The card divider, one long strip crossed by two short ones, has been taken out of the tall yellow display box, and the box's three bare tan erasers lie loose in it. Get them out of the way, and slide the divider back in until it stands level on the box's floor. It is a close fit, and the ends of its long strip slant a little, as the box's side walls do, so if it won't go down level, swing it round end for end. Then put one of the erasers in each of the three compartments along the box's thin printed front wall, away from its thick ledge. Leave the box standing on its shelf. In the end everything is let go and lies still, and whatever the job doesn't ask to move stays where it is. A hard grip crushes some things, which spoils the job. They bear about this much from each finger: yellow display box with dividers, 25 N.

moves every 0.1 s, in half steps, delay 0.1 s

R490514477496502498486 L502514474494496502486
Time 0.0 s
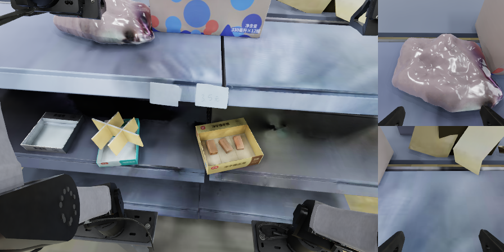C550 R585538344507554584600499493092 L448537356504555583600500495092

R481530451490504497486 L504528446490494505486
R471542430486504495492 L507540421484490507492
R474528436490504495500 L505528427488492507500
R473522432494504494481 L507520423494492506479
R473524430494502496481 L505524422494492506480
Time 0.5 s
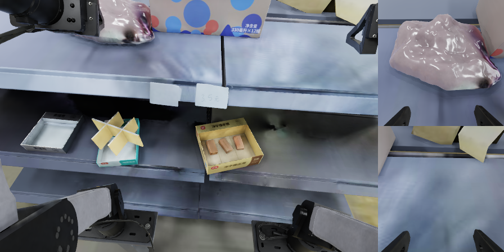C550 R581542337507558581600496494074 L450542347501560580600503497074

R467532420494502496490 L508530409494494506489
R475522434 L505518425496494504500
R477526431498500496500 L503522426498494504479
R483532429498500496500 L505528423498496504480
R477540421496496496500 L506540415496496504489
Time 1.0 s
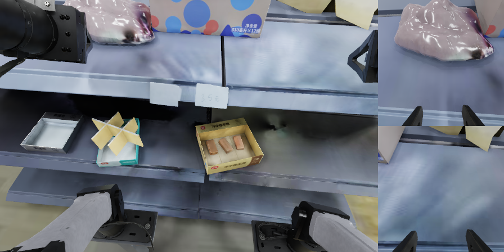C550 R575545323507557582600493496060 L451545332497559581600507498044

R480530439 L504528436
R484532439498496498500 L500532440498496502491
R488544437498496500500 L492542440498494502491
R489550429498496500500 L494552434498494502495
R487556433500490500500 L496560436498498504500
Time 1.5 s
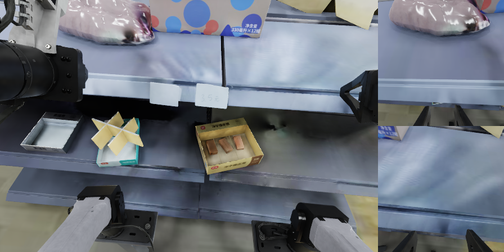C550 R570552311502558582600491503060 L453552320497560580600509497030

R486562445498488500500 L494570446496498504500
R489572453496488500500 L495580456492498505500
R492572464496492502500 L493584462490500505500
R490572475498490504500 L494584468490500505500
R489572481498488504500 L494586472490500505500
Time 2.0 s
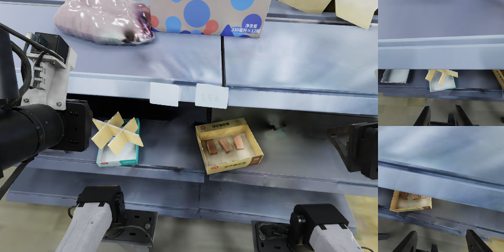C550 R566566302494559580599492514060 L453567311497564577600509497030

R493548488500492504500 L495562478492498505500
R494542496504494504500 L499560480492500505500
R492546505506494504500 L501566482492502503500
R488558507506492506500 L505584482490504501500
R491536509510494505500 L507562483492504501500
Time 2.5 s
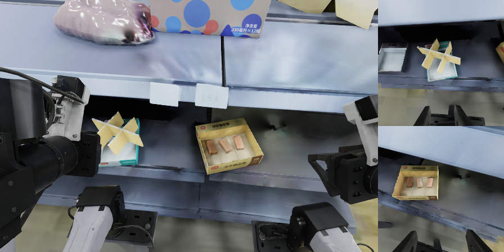C550 R564580299486564576597494523060 L452583307495570572599510497030

R487534515511494507500 L511562489490508501500
R485542521511494507500 L516568493488512499500
R482558523507490508500 L520586495486516497500
R485534517509492507500 L518558495492514497500
R484532523509496507500 L517546517494516498500
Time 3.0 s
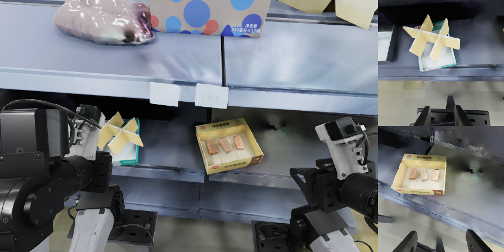C550 R561594301479566573595496531060 L454599306498577564599509493030

R484538531509498507500 L515542539494520498500
R482540531507498508500 L513540543496518500500
R476530536509496507500 L504532556494522496500
R477516544511500509500 L494526567492526495500
R473516552513502509500 L477530576497530492500
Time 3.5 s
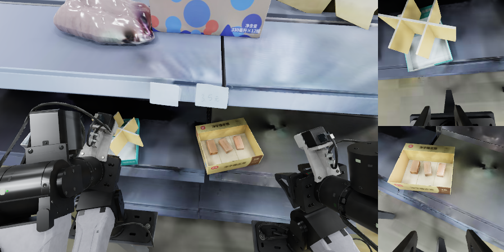C550 R558605304476568570594498534060 L453609310500584554599506490030

R468512554515502509500 L481530577507552491500
R470506554515504509500 L463514573522548495500
R478502558513514507500 L444500568528536496500
R492496553511520507500 L450492556528530498500
R485494551513516507500 L448480556536530500500
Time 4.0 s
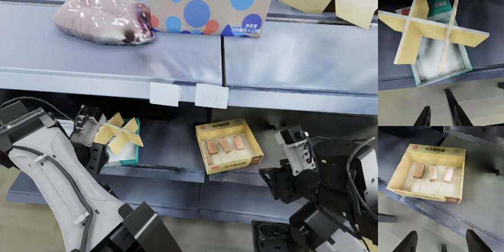C550 R552612311472567569593499538060 L444616320513586549598496481030

R479492550513512509500 L446468558544530501500
R481492541513510507500 L455464549540524503500
R477488548515512509500 L469464546549520507500
R473486550517512509500 L483466539553516506500
R477486546515512509500 L492470531546510501500
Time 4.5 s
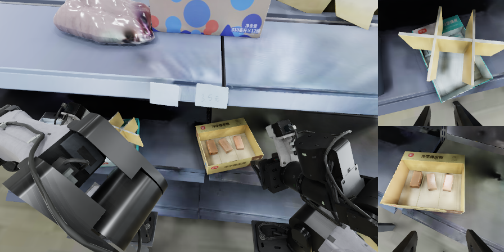C550 R548613317474565572594500534060 L434616327520577561596498471030

R479490540513512507500 L500474526544510501500
R478490536513510507500 L504474524542508501500
R480496531508508505500 L503472522540506503500
R486496527508508503500 L505472520534506504500
R487496521506508504500 L507472520534506504500
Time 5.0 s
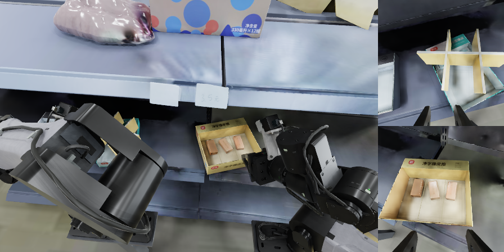C550 R544615322476564573595500531060 L431614330519564575595508469030

R487496517506506504500 L509470521536506504500
R487502513502504502500 L509470521540506503500
R493500513 L511470517532504504500
R495502510 L513476511526504498500
R497502508502506502500 L517482509520502495500
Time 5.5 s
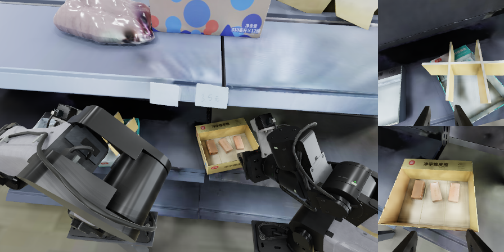C550 R542616323476565573595500531060 L431612333518553583594516470030

R499500508 L516488505515502491500
R499498508 L514490503511502491500
R501494508504504502500 L512484503512502493500
R501492508506504502500 L510486503510500493500
R501492508506504502500 L510486503510500493500
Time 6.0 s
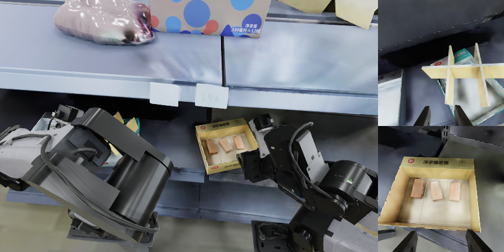C550 R542617324477566572595500530060 L432612333518550585594517469030

R500494506506504502500 L510486503510500493500
R500496504 L510488501508500495500
L508492501506500496500
L506496500
hold
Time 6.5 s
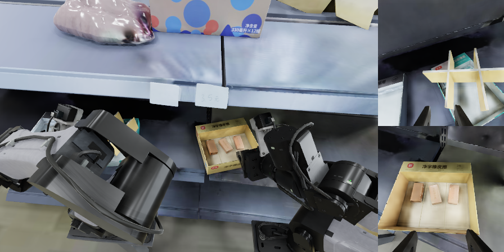C550 R542616325478564574596500529060 L432610334519546587594518470030

hold
hold
hold
hold
hold
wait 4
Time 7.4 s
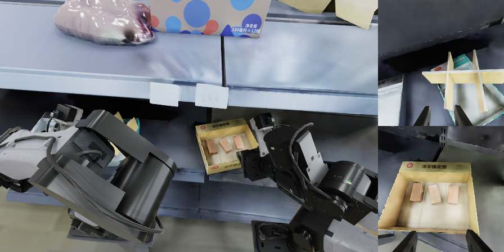C550 R542616325478564574596500528060 L433610334519545587594517470030

hold
hold
R482492523510504505489 L503504518494500502493
R465482546523508510489 L506506536490500507493
R465480548523508510494 L502506536491500511500
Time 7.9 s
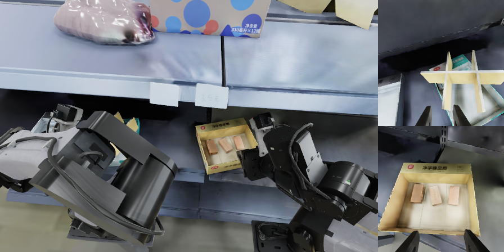C550 R541616326478562575596500529053 L434610334521546586594515469025

R463480553523510510492 L514502533491496509500
R462474555523510512492 L530504530490494503500
R463480549519510511495 L538502526492496503500
R465494552510510505500 L541496519496500504500
R464500561506510502500 L543492515498504506500
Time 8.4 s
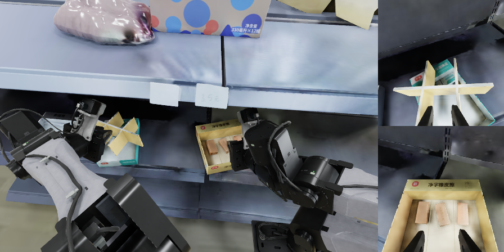C550 R534617333479555581597500525043 L445612338527551582592512462024

R471496552504508502500 L533492514500504506500
R465500548496502504500 L511504513494498502500
R459502547488496507500 L489520513486492495500
R469514548478498505500 L485520513487494493500
R483524543472500502500 L487510513494496494500
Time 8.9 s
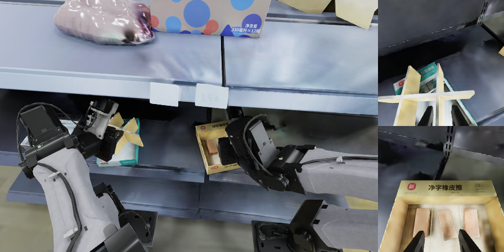C550 R530624340484562577597496523043 L452613338532555577591506458024

R493526520466496504500 L487496513
R494530498460492505500 L489488515506500506500
R495532484462490503500 L489488515506500506500
R499528490466494500500 L489488515508500505500
R504522500472498500500 L489488515508500505500
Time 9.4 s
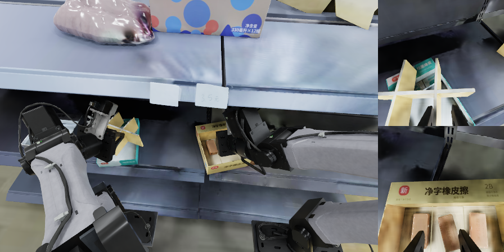C550 R529628343483574566597502523043 L452615338534557575591501459024

R507516510476502502500 L489488515508500505500
R505512510480502501500 L493490511506500506500
R502514504486502499500 L495492508
R502518500492500497500 L496492504
R504520500496500494500 L498494502
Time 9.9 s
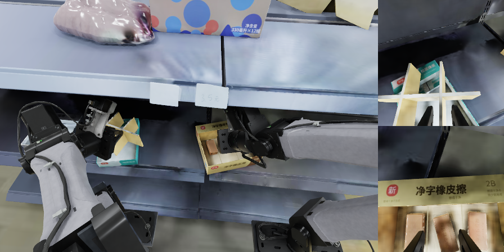C550 R531630344484579559598504521043 L451614340532555577591504459024

R504518502496502496500
R504516502
R506514502
R506512502
R506512500
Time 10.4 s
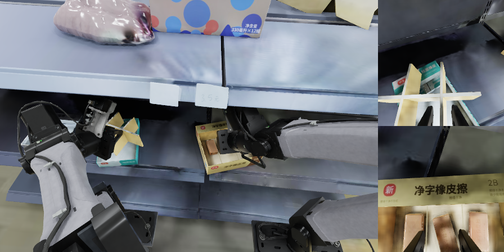C550 R530631345484579559598504521043 L451614340532555577591504459024

R506512500
R506510500
R504506502
R504504502
R502502500
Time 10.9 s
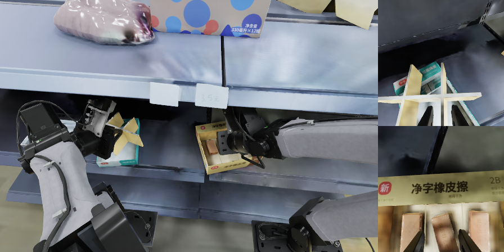C550 R531633344485580558598503520043 L451614340532555577591505459024

hold
hold
R504516498494500494500
R508534493489500491500
R507538491487500491500
R506526496492500495500
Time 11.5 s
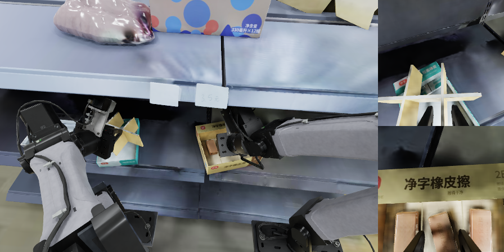C550 R532636343488583555598501520043 L451614340532555577591505459024

R502504500
R500494504502500502500
R500494502502500500474
R500494502502500500474
R500494502500500500486
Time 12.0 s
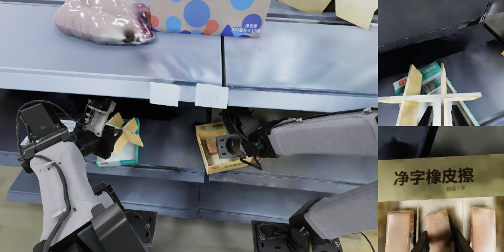C550 R532638343489584553598500520028 L451614340532555577591504459024

R500494502500500500492
R498494502500500500492
R500494502500500500492
R504478496506500506490
R507462489513500509490
R508436497527500512490
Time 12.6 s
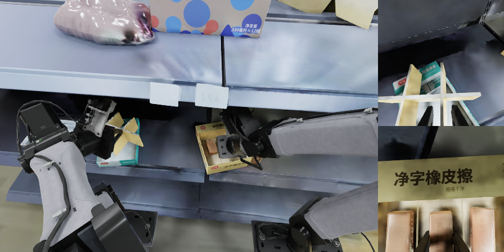C550 R532637343489583554598500520025 L451614340532555577591504459024

R507422508539500511490
R508424501545498509490
R512428493551494507490
R529440486552492502490
R545446487554492498490
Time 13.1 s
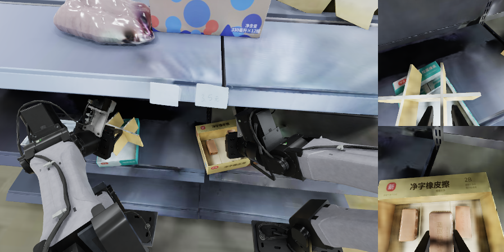C550 R536626341484568572598503519025 L451614340532555577591504459024

R528450494546482501490
R502450502540470501490
R507446518536470500490
R526450524534472496490
R528456522530478496490
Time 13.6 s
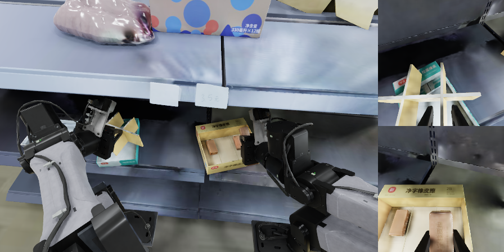C550 R545619341479550584597499524025 L451614340532555577591504459024

R527464520524474492490
R527474520517472489490
R517478517515474491490
R517490517507474489490
R519500521499474488490
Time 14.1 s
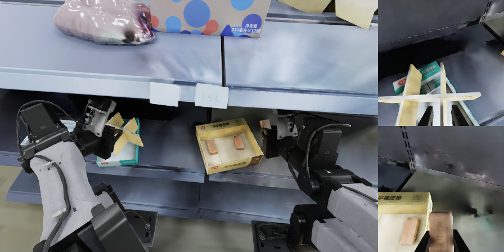C550 R559617345483545588597492523025 L451614340532555577591504459024

R521496521499480490490
R507502516493472492490
R490512507487462493490
R501530508478462495490
R505542508472466498490
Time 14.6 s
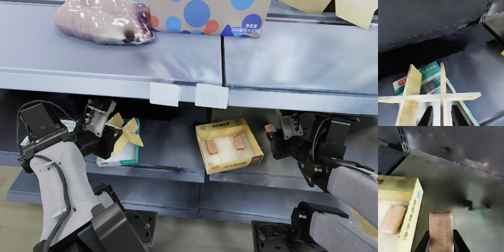C550 R566624346480557580595491530025 L451614340532555577591504459024

R501536508476468500490
R497520514484474505490
R497508522489480509490
R495502520493484511490
R489502511497486508490
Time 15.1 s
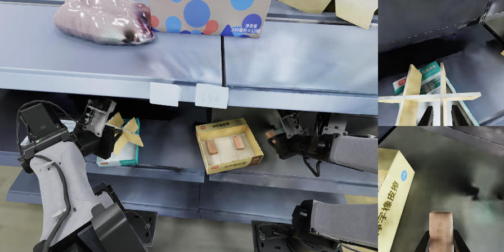C550 R571634348475571565593498538025 L451614340532555577591504459024

R482504501498486506490
R478506497498486504490
R478510497498488504490
R480510495498488504490
R482514495498490502490
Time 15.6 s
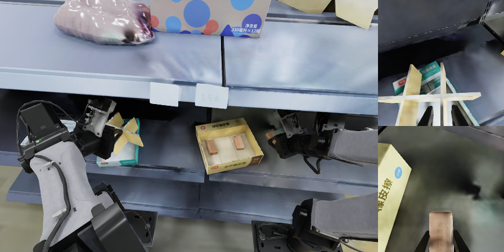C550 R571636348474573563592500538025 L451614340532555577591504459024

R482512495500490502490
R482508497502490502490
R482506497502490502490
R482502499502490502490
R482504499502490502490
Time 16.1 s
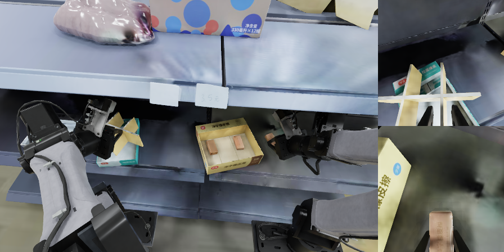C550 R571637348474574562592501539025 L451614340532555577591504459024

R482502499502490502490
R486502499502492502490
R488500499502492502490
R490498499502494504490
R492498499
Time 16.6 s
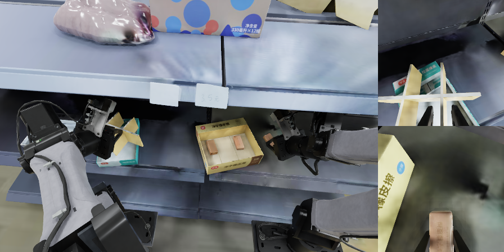C550 R570638348472574561591500541025 L451614340532555577591504459024

R494498498
hold
hold
hold
hold
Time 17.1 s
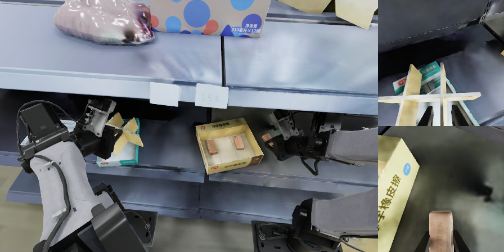C550 R569638347470573561590501543025 L451614340532555577591504459024

hold
R502500500500502500514
R502502500500502500510
R502500500500502500507
hold
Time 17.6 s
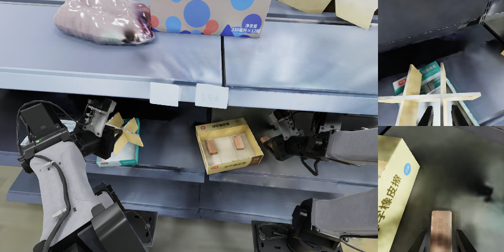C550 R569638347470573561590501543035 L451614340532555577591504459024

hold
hold
R502482496508502495500
R499466492518502493500
R497436508534502494500
R496412528544502495500
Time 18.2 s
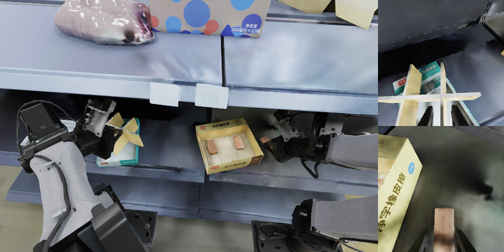C550 R568636346471571564590498543035 L451614340532555577591504459024

R491402541546508505505
R483398541547514513505
R472410532543520517500
R472420528539526519500
R459452517523524518500
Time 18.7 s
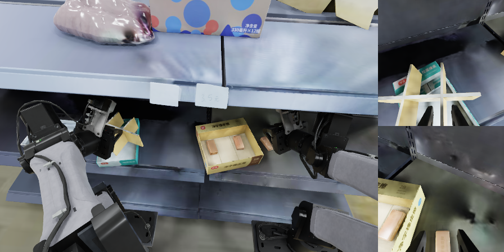C550 R564622351471551581592491538039 L451614340532555577591504459024

R451476509511520517500
R448490504503518514500
R446484508503514512500
R445470514505512510500
R443464518505510510500
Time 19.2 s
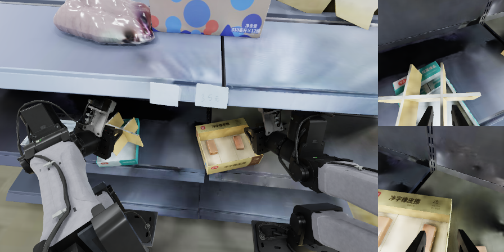C550 R548621349466547581592498539039 L451614340532555577591504459024

R457488509492514505500
R470506502482520501500
R467522492474518496500
R461536481465514492500
R469530484469512492500
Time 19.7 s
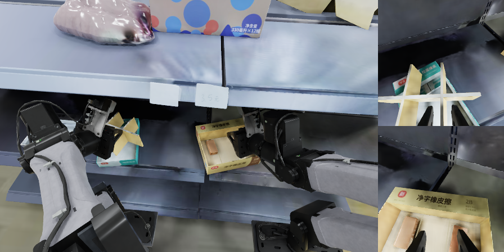C550 R535624346464556575591504541039 L451614340532555577591504459024

R467518492469512492500
R468508498473512492500
R462504501475510492500
R480502503483510491500
R490508505485510491500
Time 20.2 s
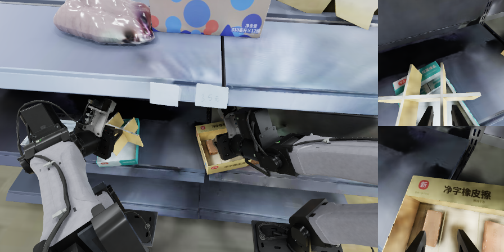C550 R525629342465570562591509542039 L451614340532555577591504459024

R493508509489510489500
R489506511491508491500
R487502513493508490500
R491498515495508492500
R493498517497506492500
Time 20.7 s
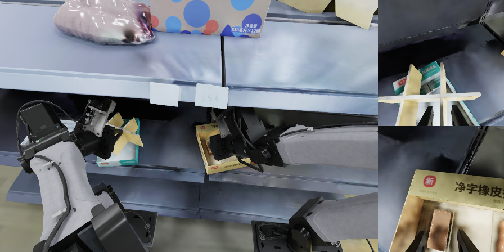C550 R522632341468577555591510540039 L451614340532555577591504459024

R495500516497506492500
R497500514497506492500
R497494514500506496500
R497486514504506500500
R499484514504506500500
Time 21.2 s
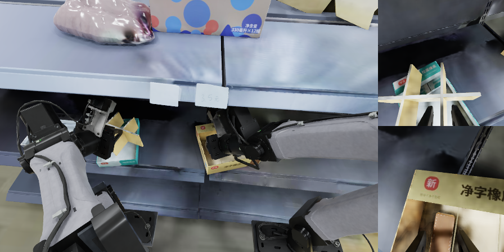C550 R520634342469579553591509540039 L451614340532555577591504459024

R499486514504506500500
R499486514504506500500
R499486514504504500500
R499486512504504500500
R499486512504504500500
R501488510
R502494506
R504500502
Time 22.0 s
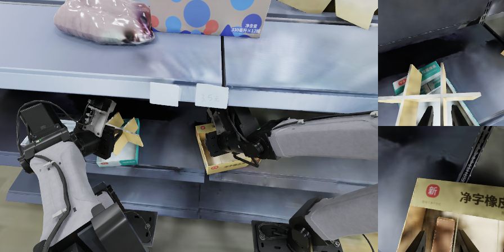C550 R520632344469578554592510539039 L451614340532555577591504459024

R504502500
hold
hold
hold
hold
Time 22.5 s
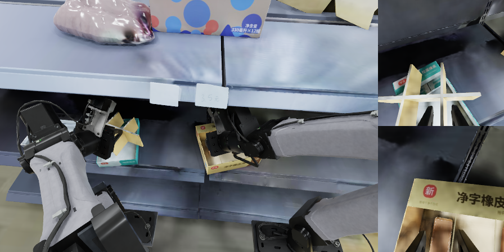C550 R520632344470578555592509538039 L451614340532555577591504459024

hold
R502516494496500496500
R503534490491498493500
R503540488489498493500
R503536488489498493500
R499514492496498498500
R498500496
